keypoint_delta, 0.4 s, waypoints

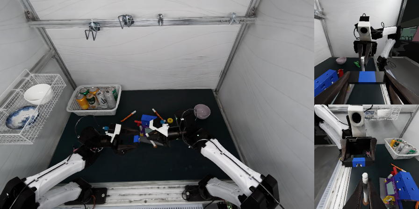R -37 603 322, -94 33 5, 5 -1 100, 9. L -102 598 307, 100 -8 2, 2 -1 -100, 72. Camera 879, 0 76 65, 100 1 0

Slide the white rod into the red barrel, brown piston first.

R556484563500435597514433575 L521533500512517596460542562
